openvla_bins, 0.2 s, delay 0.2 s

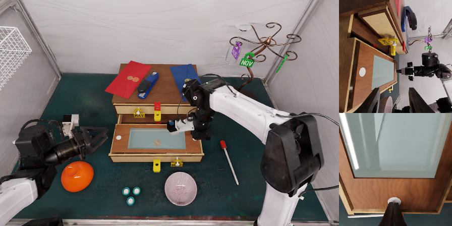R 105 91 690, -4 61 79, -2 -79 61, 0. L -220 72 602, 74 -34 58, 31 -59 -75, 40. Camera 688, 3 -61 -79

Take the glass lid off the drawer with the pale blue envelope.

129 133 130 127 130 127 0 128 128 128 128 128 128 113
